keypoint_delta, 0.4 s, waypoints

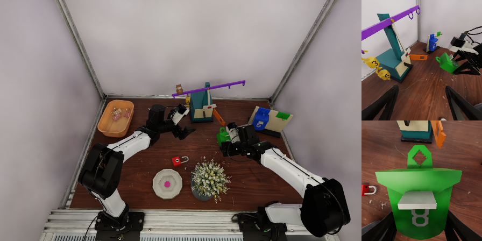R 249 788 460, -23 82 52, 96 8 28, 70. L 49 693 535, 84 31 44, 46 0 -89, 90. Camera 894, 2 79 62, 100 -2 0

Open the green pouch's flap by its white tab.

R500492495470437536440436557 L500500500498500504502500496
